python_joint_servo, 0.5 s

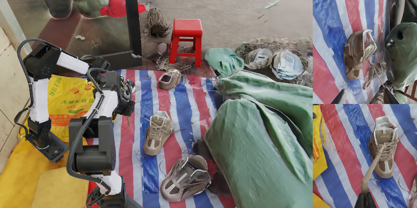R joints 39 84 63 -41 13 20, 299 -34 300, 50 13 -86, 27 -96 1, 3. L joints 4 115 66 -14 50 -36, 431 134 211, 36 -74 -57, 27 -50 82, 43. Camera -107 -495 969, 55 41 -72, 60 -80 0
right.servo_j([0.684, 1.468, 1.104, -0.721, 0.228, 0.355])
right.gripper.move(0.003)
left.servo_j([0.077, 2.004, 1.154, -0.237, 0.878, -0.625])
left.gripper.move(0.043)

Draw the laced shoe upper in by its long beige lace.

right.servo_j([0.970, 1.489, 1.196, -0.937, 0.249, 0.563])
right.gripper.move(0.000)
